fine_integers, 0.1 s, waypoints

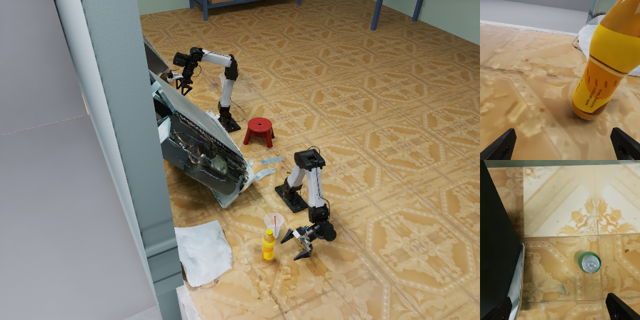R 278 -437 303, 45 1 -89, -2 -100 -2, 95. L 204 704 67, 94 5 -33, 9 -99 10, 95. Camera 871 1538 1460, -34 -69 -64, -89 45 0
27827,-43706,30269,-30381,386,-7300,9460,20357,70352,6690,25246,2077,18009,9460

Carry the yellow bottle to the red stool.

27825,-43705,30269,-30381,386,-7298,9460,22235,70082,6690,24637,257,19303,9460
